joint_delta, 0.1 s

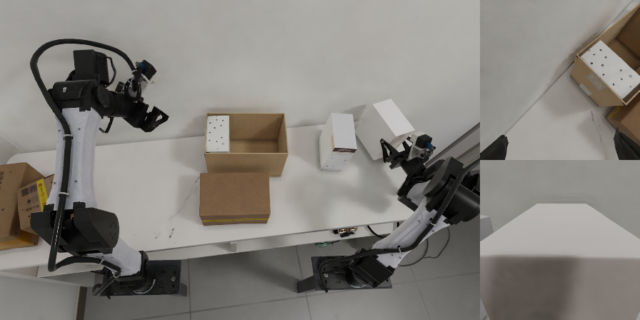R joints -43 124 43 78 -62 -1, 408 -490 118, 95 32 -1, 32 -95 0, 66. L joints 4 96 108 -71 29 37, 396 258 309, 48 -44 -76, -66 -75 2, 91. Camera -83 45 920, 46 -3 -89, -3 -100 2

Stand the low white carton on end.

R505537508527496505494 L500500500500500500501
